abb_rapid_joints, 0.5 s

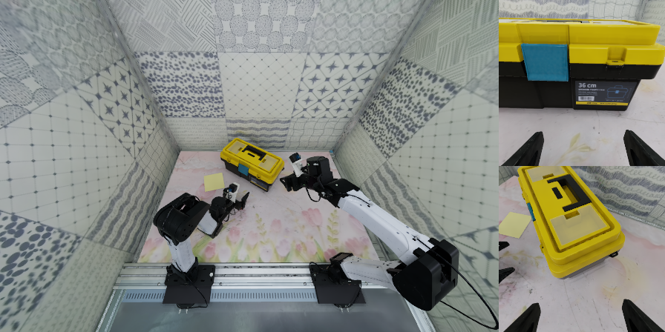R joints 22 76 62 -25 -6 -4, 360 -129 230, 66 40 -63, 51 -86 -2, 80. L joints -27 108 20 79 5 2, 358 100 98, 83 -54 -15, -54 -84 2, 79. Camera -44 61 802, 63 -1 -78, -1 -100 1
T_ROB_R: MoveAbsJ [22.5,76.0,62.1,-25.4,-6.0,-4.2], vmax, fine, tool0;
T_ROB_R: g_MoveTo 80.1;
T_ROB_L: MoveAbsJ [-27.4,107.7,20.4,78.9,5.2,1.7], vmax, fine, tool0;
T_ROB_L: g_MoveTo 79.0;

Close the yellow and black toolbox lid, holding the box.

T_ROB_R: MoveAbsJ [21.5,73.8,62.1,-21.4,-6.9,-5.1], vmax, fine, tool0;
T_ROB_R: g_MoveTo 80.4;
T_ROB_L: MoveAbsJ [-26.2,105.6,19.0,78.4,6.8,2.6], vmax, fine, tool0;
T_ROB_L: g_MoveTo 80.0;
